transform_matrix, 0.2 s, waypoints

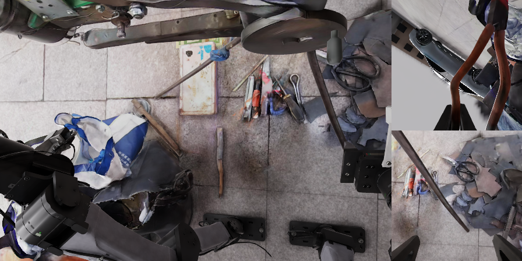R 276 -173 309, 49 2 -87, 1 -100 -2, 92. L 223 500 478, -9 95 -31, -76 -26 -59, 11. Camera 300 -1 855, 1 30 -96, 0 -96 -30
right matrix: 0.871 0.012 0.491 0.276 0.003 -1.000 0.021 -0.173 0.491 -0.017 -0.871 0.309; gripper: 0.092
left matrix: 0.643 -0.761 -0.088 0.223 -0.184 -0.265 0.947 0.500 -0.743 -0.593 -0.310 0.478; gripper: 0.011

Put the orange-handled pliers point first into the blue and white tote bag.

right matrix: 0.871 0.013 0.491 0.276 0.003 -1.000 0.021 -0.173 0.491 -0.017 -0.871 0.309
left matrix: 0.613 -0.772 -0.170 0.218 -0.134 -0.314 0.940 0.508 -0.779 -0.553 -0.296 0.470; gripper: 0.000
